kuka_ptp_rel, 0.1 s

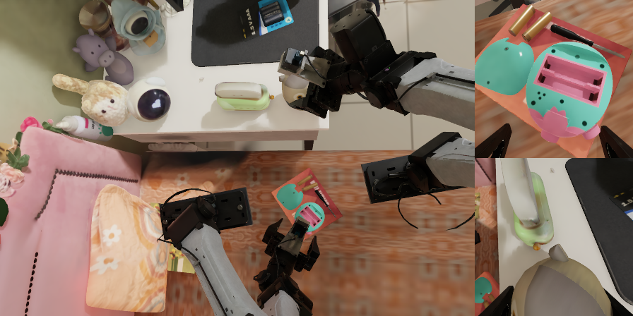R joints 25 75 23 -1 -29 -29, 224 -35 241, 27 67 -69, 91 -42 -5, 80. L joints -147 145 41 -3 -39 -114, -89 43 17, 53 -40 -74, -62 -79 -1, 95. Camera -2 2 905, 15 18 -97, -18 -96 -21

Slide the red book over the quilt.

R: PTP_REL {A1 -0.01, A2 0.10, A3 0.03, A4 -0.09, A5 0.06, A6 -0.01}
R: GRIP(59.7)
L: PTP_REL {A1 0.01, A2 0.05, A3 0.03, A4 -0.01, A5 0.00, A6 0.01}
